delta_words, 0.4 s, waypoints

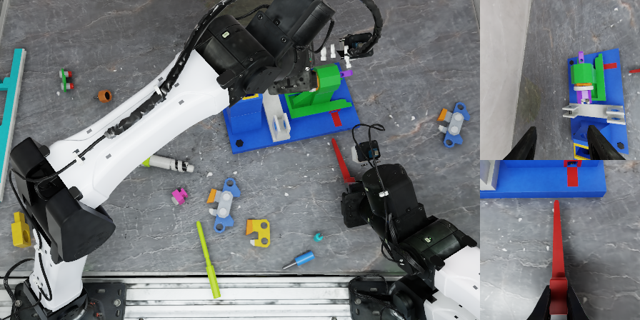R 228 776 207, -14 79 60, 98 1 22, 16. L 105 571 369, 40 75 52, 15 51 -85, 52. Camera 815, 1 95 32, 100 -1 0

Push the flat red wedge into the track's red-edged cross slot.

R left 1 up 7 away 6 tipaway 2 cw 1 tipleft 1 close 16 L right 0 open 1
